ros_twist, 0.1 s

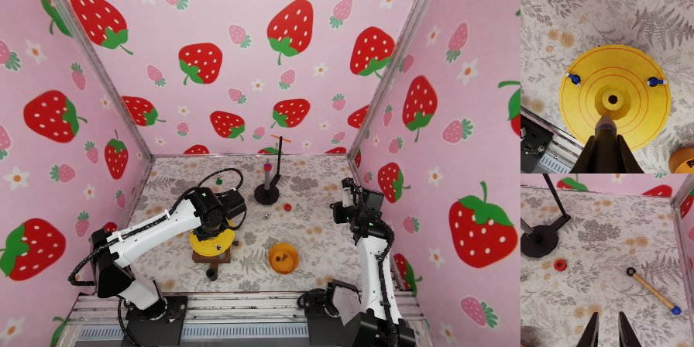R 289 -347 209, 75 8 -66, 10 -100 0, 20. L 203 119 201, 25 24 -94, 50 -86 -8, 22. Camera -126 -56 898, 64 0 -77, -1 -100 -1

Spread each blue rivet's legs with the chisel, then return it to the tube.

right_twist: {linear: {x: 0.000, y: 0.000, z: 0.000}, angular: {x: 0.00, y: 0.00, z: 0.00}}
right_gripper: {position: 0.020}
left_twist: {linear: {x: -0.135, y: 0.056, z: -0.028}, angular: {x: 0.00, y: -0.02, z: -0.16}}
left_gripper: {position: 0.012}
